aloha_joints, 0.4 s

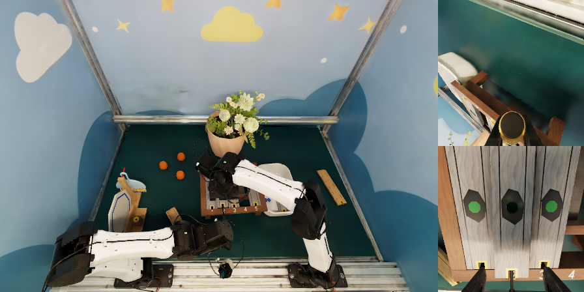R joints 56 119 109 -76 6 51, 251 28 131, 13 0 -99, 8 -100 1, 60. L joints -76 70 39 -23 -13 93, 114 19 101, 38 -49 -78, -14 81 -57, 19. Camera -125 58 890, 64 -1 -77, 0 -100 2
[-1.318, 1.222, 0.682, -0.405, -0.235, 1.626, 0.20, 0.971, 2.069, 1.906, -1.324, 0.102, 0.884, 0.66]

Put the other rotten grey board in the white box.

[-1.318, 1.220, 0.681, -0.405, -0.235, 1.626, 0.00, 0.972, 2.050, 1.790, -1.220, 0.087, 0.879, 0.67]
